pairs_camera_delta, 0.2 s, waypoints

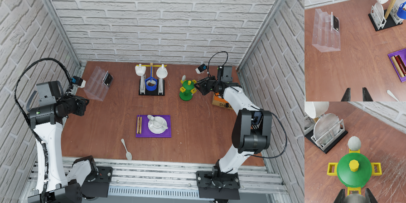R 251 -96 961, -47 -17 87, 79 -51 33, 27. L -295 -1 764, 23 -19 95, 94 28 -18, 16. Camera 932, -1 -54 -84

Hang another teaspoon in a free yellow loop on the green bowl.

R: position x=-1 y=+5 z=+11 rotation rx=-0.6 ry=+0.4 rz=+0.1 grip=-10 | L: position x=+0 y=+0 z=+0 rotation rx=+0.0 ry=+0.0 rz=+0.0 grip=+1
